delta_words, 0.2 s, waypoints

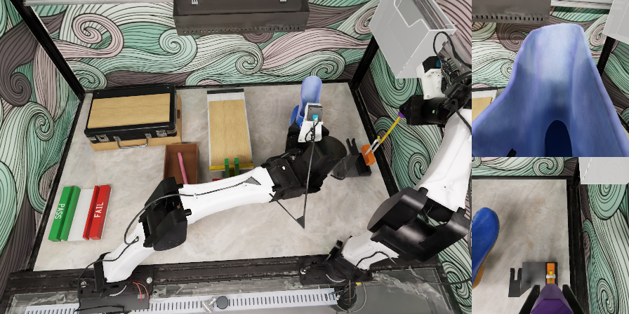R 432 540 474, -5 72 69, 100 1 6, 20. L 179 574 453, 12 16 98, 99 -4 -12, 50. Camera 853, 0 85 52, 100 1 0

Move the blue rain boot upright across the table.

R right 0 close 20 L left 14 down 13 away 5 tipnear 1 ccw 3 tipleft 4 close 43
